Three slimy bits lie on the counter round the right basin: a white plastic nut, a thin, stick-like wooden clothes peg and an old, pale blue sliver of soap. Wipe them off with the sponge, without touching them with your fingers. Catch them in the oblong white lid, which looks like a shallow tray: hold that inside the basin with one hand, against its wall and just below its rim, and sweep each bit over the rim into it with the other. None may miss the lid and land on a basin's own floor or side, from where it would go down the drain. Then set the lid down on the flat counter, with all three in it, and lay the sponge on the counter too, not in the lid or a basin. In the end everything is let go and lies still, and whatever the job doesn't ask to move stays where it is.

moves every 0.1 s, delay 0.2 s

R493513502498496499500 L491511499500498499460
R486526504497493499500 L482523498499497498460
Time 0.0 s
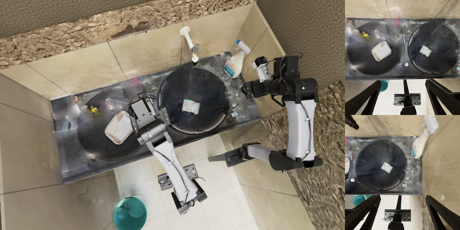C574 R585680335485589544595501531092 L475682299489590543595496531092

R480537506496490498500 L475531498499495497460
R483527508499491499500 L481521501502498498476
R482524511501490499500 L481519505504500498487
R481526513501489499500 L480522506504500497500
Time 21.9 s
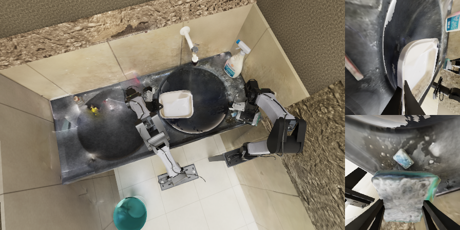C574 R606747319521597488540502592066 L487751337565572525574433501003

R514510488501504498490 L555488518502508485498
R512508490502504498490 L550486514501506484498
R508504496503502498490 L551488513500506485498
R505502501504500498490 L550490512500506485498
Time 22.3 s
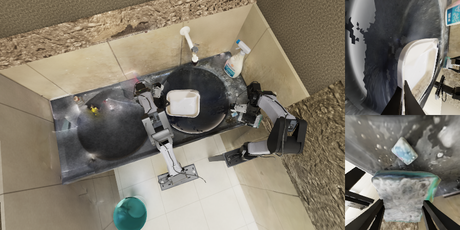C574 R609750316521597485543504590066 L497754341567572518574433492003

R504501502505500498490 L553494513499507485498
R504501502504500498490 L547491509499506485498
R504501501504500498490 L548494505497506485498
R504500501504500498490 L548497503496505485498
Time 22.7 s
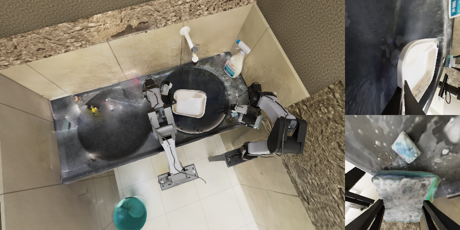C574 R609750316521597485543504590066 L506760345568572512573433485003

R504499501504500498490 L549501503495506485498
R503498502503500499490 L545497501495505485498
R502499502 L543494500495504486498
L538489500496503486498
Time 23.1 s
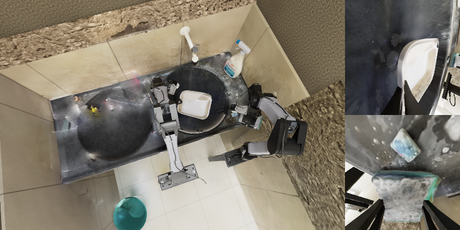C574 R610750316522597488543501590066 L515768347569572504571432481003

L535487501497502486498
L533488500496502486498
L532487498496501486498
L530484498496501486498
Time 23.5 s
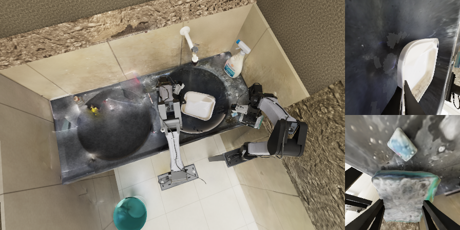C574 R611750316522597489543500590066 L520772349570572500570432478003

L529482497496501486498
L528481498496500486498
L528482496495500486498
L529482495495501486498
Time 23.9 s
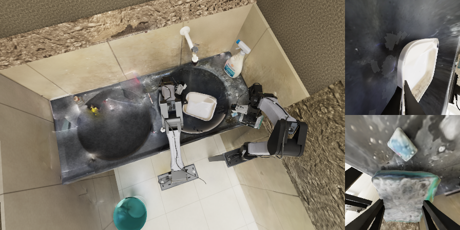C574 R611750316522597489543500590066 L522775350570572499569432476003

L527481496495500486498
L525478495495500486498
L523476493495499486498
L522475493495499486498
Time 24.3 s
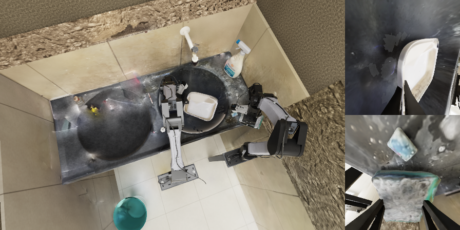C574 R611750316522597489543500590066 L524776350570572498569432475003

L522476492494499486498
L522476492495499486498
L521476492495499486498
L518478494495498488498
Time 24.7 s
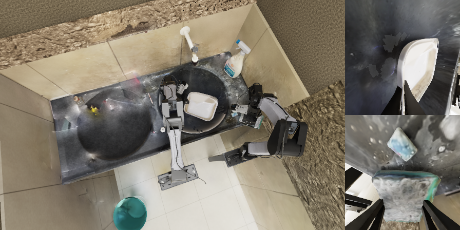C574 R611750316522597489543500590066 L525776350570571497568431475003

L514480496496498489498
L509483499498498491498
L506486501500498493498
L504489503501498496498
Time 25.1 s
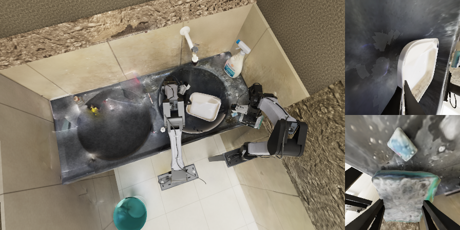C574 R611750316522597489543500590066 L529773348575565494563425479003

L501492503
L500494503
L499495503
L499496502
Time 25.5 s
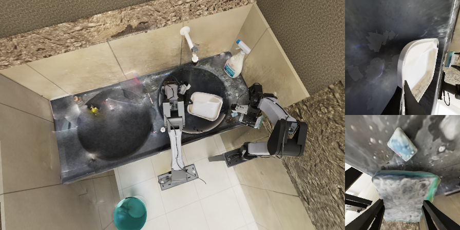C574 R611750316522597489543500590066 L530772348578562494560423480003

L499496502
L499498501
L499501501
L499503501
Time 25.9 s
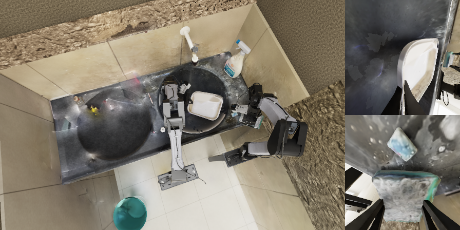C574 R611750316522597489543500590066 L530770348578562495560423480003

L499503501
L499503501
L499503500
L499503500
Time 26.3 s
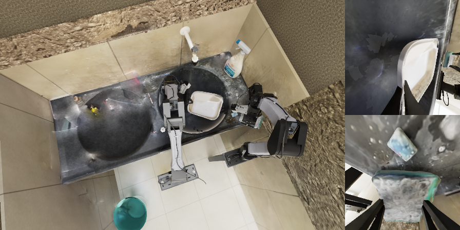C574 R611750316522597489543500590066 L530770349578562496560423479003

L499503499
L499502499
L500502499
R501501500499498500490 L506501495498501501498
R502501501499496500490 L510500492496502501498
R503501501498495500490 L511500491496502502498
R501503502499496500490 L512499492497502502498
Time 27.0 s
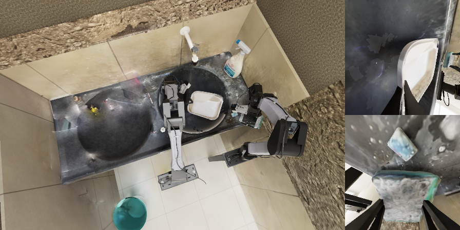C574 R611750316522597489542500591066 L531770348578562495560423480003

R499504503 L511498492498501502498
R498505503 L508497495
R496507504 L507495499
R496509505 L507495502
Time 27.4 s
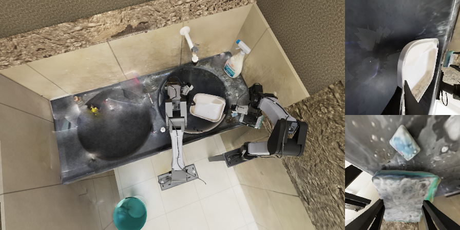C574 R611751316522597488540502591066 L534771345578562491560422482003

R496509507 L508495501
R495508509 L508496500
R496506509503499499490 L506496500
R497504509503499499490 L504496501
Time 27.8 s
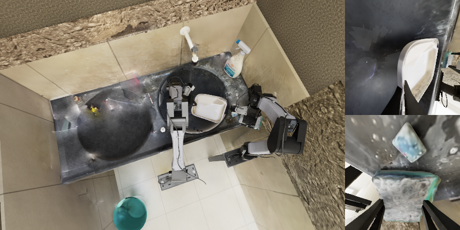C574 R610752315522596486540504592066 L536771344578562492560423481003

R498504508503500499490 L504497501
R498503507 L504497501
R498503507 L504497501
R498503507 L503497501
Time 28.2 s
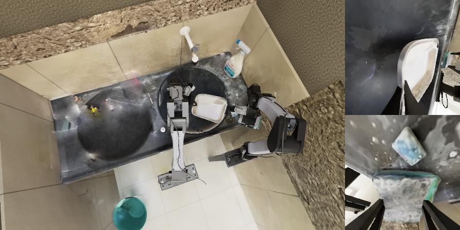C574 R610753316522597486539504592066 L536771345578563492561423481003

R498502506 L503498501
R500501504 L503499500
R500501503 L503500500
L503500500
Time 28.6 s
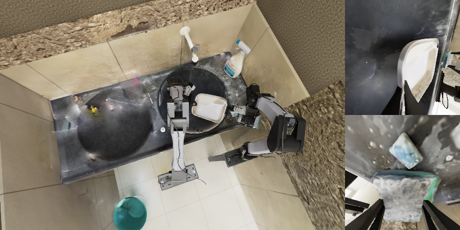C574 R609753317523597488539502592066 L536770345577564493562424480003

L503500500
L503500500
L503500500
L503500500
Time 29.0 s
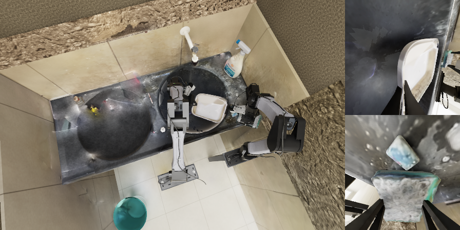C574 R609754318523597489539501592066 L536770345577564493562424480003

L503500500
L503500500
L503500500
L502500500
R498501499 L502497500
R495502500500502500490 L503494500
R491502500500501500490 L504494500
R487502500 L505494499
R480502500499500502490 L507495498
R475502499499500503490 L508496498
R467502500499499504490 L508497498
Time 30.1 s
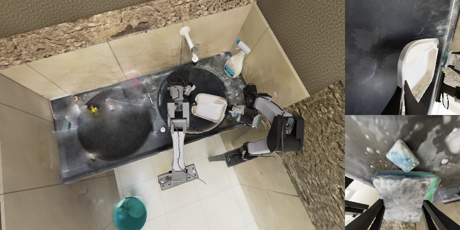C574 R608753318527596490538499592066 L536769345576565493563425480003

R460503500498499506490 L508497499
R452503501497498507490 L508497498499500497498
R447504501497498507490 L508497499499501497498
R458504499497500508490 L508498499499501497498
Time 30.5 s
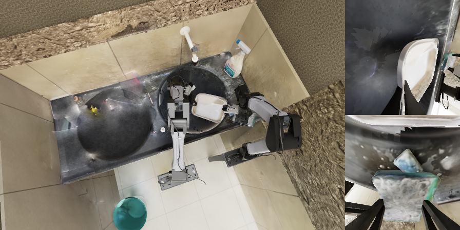C574 R600753319531595492533497594066 L536769345575565493563425480003

R457503499498501508490 L508497499499501497498
R456503499497501509490 L508497499499501497498
R459502499497500509490 L508497499499501497498
R463496496495500509490 L508497499499501497498
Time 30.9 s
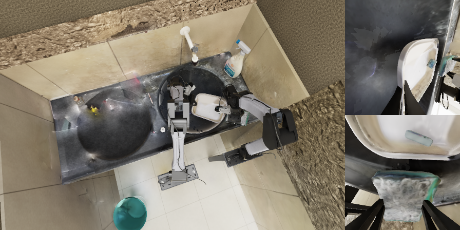C574 R590753320533594494527497596066 L536769345575565493563425480003

R468491493494501508490 L508497499499501497498
R469487492493501508490 L508497499499501497498
R477484494494501506490 L508497499499501497498
R487483494495502504490 L508497499499501497498
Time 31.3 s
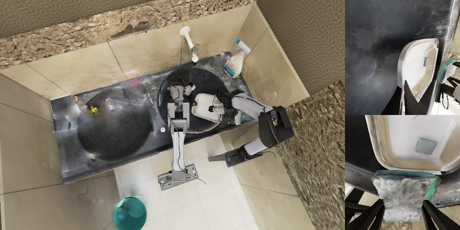C574 R581752321530595494524498597066 L536769345575565493563425480003

R492483495496502504490 L508497498499501497498
R493484495496502504490 L508497499499501497498
R492483497497501504490 L508497499499501497498
R491482499498501504490 L508497499499501497498
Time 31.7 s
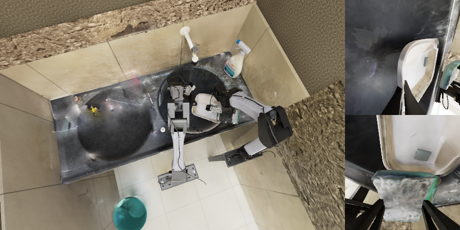C574 R578750321529596493524499597066 L536769345575565493563425480003

R491482499499501504490 L508497499499501497498
R492483498499501504490 L508497499499501497498
R494486496498501504490 L508497499499501497498
R495487496498501504490 L508497499499501497498
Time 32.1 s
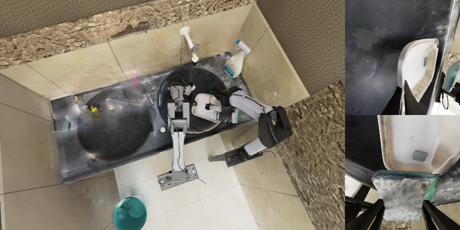C574 R577748322528596494524499597067 L536769345575565493563425481003

R495487496498501504490 L508497498499501497498
R495487496498501504490 L508497498499501497498
R495487496498501504490 L508497499499501497498
R495489497499501504490 L508497499499501497498
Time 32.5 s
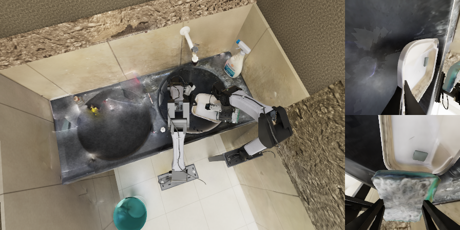C574 R577747322528596493524500597067 L536769345575565493563425481003

R497492497 L508497498499501497498
R499496498 L508497499499501497498
L508497499499501497498
L508497499499501497498
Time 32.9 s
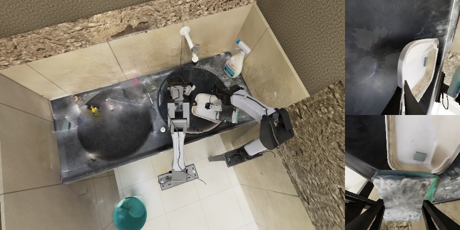C574 R576744321525597492525501597067 L536769345575565493563425481003

L508497499499501497498
L508497499499501497498
L508497499499501497498
R498495496501507503490 L493496496498500497498
R497490491500515507490 L479494493497499497498
R496487488501519509490 L467487493497496497498
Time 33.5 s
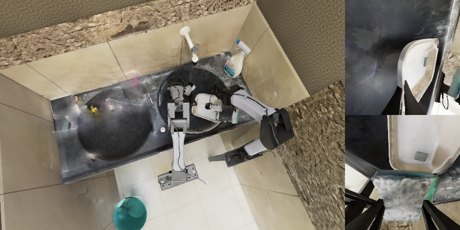C574 R575744321524597492526502597067 L536769345575565493563425481003

R497487487501519509490 L455480493497493498498
R497490488500517507490 L449476494498491498498
R497494487499517507490 L446471494499489498498
R496496487499518507490 L448470492499490498498
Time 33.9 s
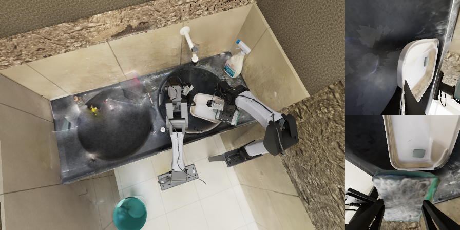C574 R574739319514599493541501591067 L530766344576565496564425485003

R496496487499518507490 L451470489498490499498
R498499488499514505490 L463479488498493498498
R495503489498514504490 L462480487498493499498
R492506490498515504490 L460480487498492499498
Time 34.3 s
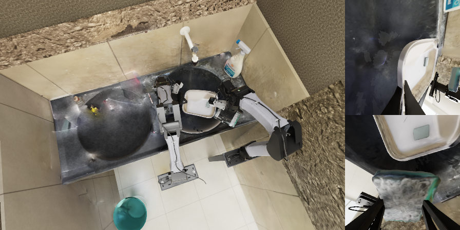C574 R572735317505600494554503584067 L517757345575565506566425490003

R489506491499516505490 L453477487498491499498
R491506493499512504490 L459481488498492499498
R488505496501513505490 L458482487499492500498
R484506498502514506490 L456482486500492500498
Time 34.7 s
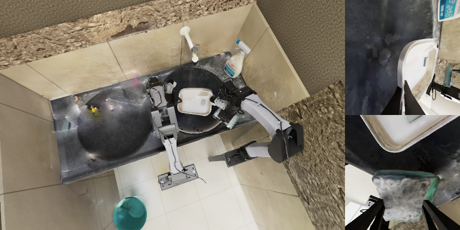C574 R570735315500600493565505576067 L508752344575565512566425496003

R481506500504516507490 L451480485500491500498
R484506502504512506490 L458485485500492500498
R474508507505512506490 L457488481499492500498
R464509511505513506490 L456489478500492501498
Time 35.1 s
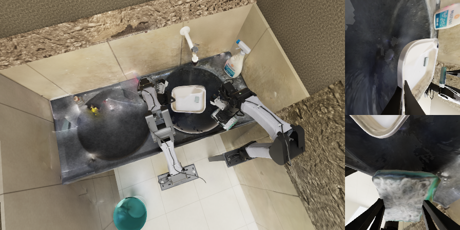C574 R567734314496600494574507567067 L497747343573565520567426500003

R454510514506515507490 L452489474499490501498
R463510515505513506490 L459492477499492500498
R460509518504510505490 L458494475499492501498
R456508518504507504490 L459497472498492500498
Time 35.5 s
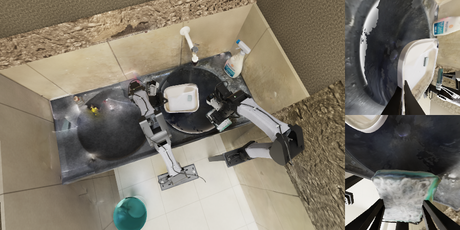C574 R558735313493600497580507560067 L486743340570566529567426505003

R448509517503505504490 L454497467498491500498
R460509515503504504490 L461497471498493500498
R461510515503505504490 L460497469498492500498
R458510515503505503490 L462497467497492500498
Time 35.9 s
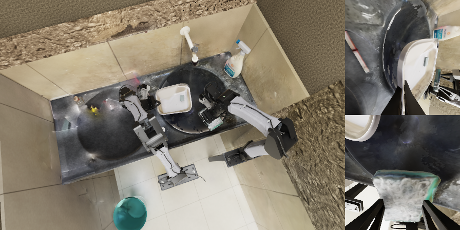C574 R547736315492600497582508557067 L476742336567565536566426511003

R449512514503503503490 L458497464496490500498
R460511512503503502490 L465497469496492500498
R461511514504504503490 L464498468497492500498
R459511516504504503490 L463499467497492500497
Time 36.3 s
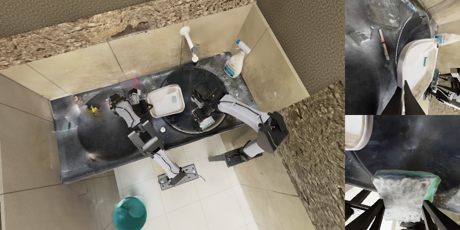C574 R536737317491600498583508555067 L465741330563566542565426518003

R450513517504504503490 L458499464497490500498
R461513514504503502490 L465499468497492500498
R462514513504504501490 L463500467497491500498
R461513513504504501490 L463500468498491500498
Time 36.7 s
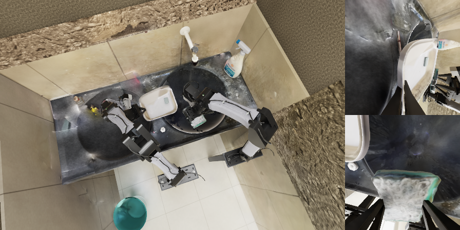C574 R525738319490599499584509553067 L455741325558566548563426525003

R453515514503504500490 L458500465498490500498
R467516510503503499490 L464500469498492500498
R471517508502503498490 L462502469498492500498
R471517508502503496490 L462505468498492500498
